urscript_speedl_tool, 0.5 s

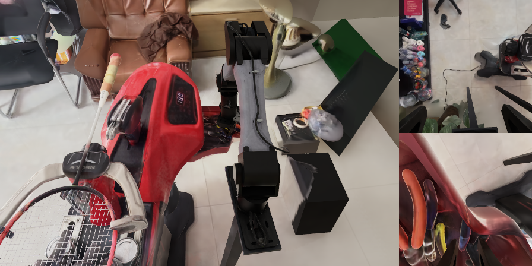R 117 773 637, 9 99 -5, -37 -1 -93, 26. L -90 268 -284, -44 90 -3, -10 -1 100, 92. Camera 1508, 0 78 63, 100 0 0

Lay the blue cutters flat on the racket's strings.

speedl(in_tool([-0.004, 0.000, 0.040, 0.04, -0.01, 0.02]), a=5) # right
rq_move(184) # right
speedl(in_tool([0.000, 0.000, 0.000, 0.00, 0.00, 0.00]), a=5) # left
rq_move(0) # left
